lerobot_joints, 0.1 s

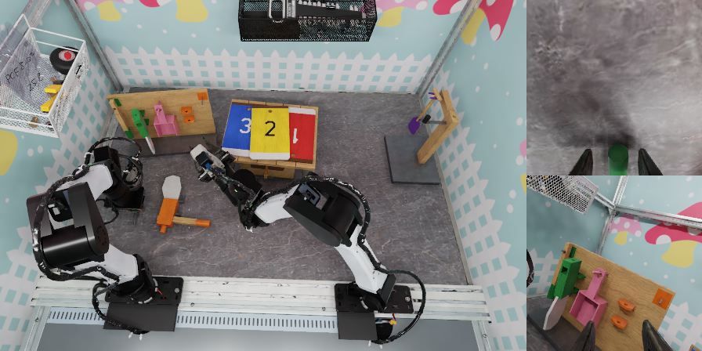R joints 59 127 67 75 15 -26, 342 170 213, 71 66 24, 57 -74 35, 37. L joints 20 88 44 -40 2 20, 238 384 21, 9 1 -100, 0 -100 -1, 35. Camera -139 -19 922, 48 2 -87, 4 -100 0
{"right_j1.pos": 58.7, "right_j2.pos": 126.6, "right_j3.pos": 66.9, "right_j4.pos": 75.0, "right_j5.pos": 15.4, "right_j6.pos": -25.8, "right_grip.pos": 38, "left_j1.pos": 19.6, "left_j2.pos": 88.3, "left_j3.pos": 43.8, "left_j4.pos": -40.2, "left_j5.pos": 1.8, "left_j6.pos": 19.9, "left_grip.pos": 36}

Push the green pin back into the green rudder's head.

{"right_j1.pos": 58.7, "right_j2.pos": 126.6, "right_j3.pos": 66.9, "right_j4.pos": 75.0, "right_j5.pos": 15.4, "right_j6.pos": -25.8, "right_grip.pos": 38, "left_j1.pos": 19.5, "left_j2.pos": 88.8, "left_j3.pos": 43.1, "left_j4.pos": -39.2, "left_j5.pos": 2.1, "left_j6.pos": 20.1, "left_grip.pos": 37}
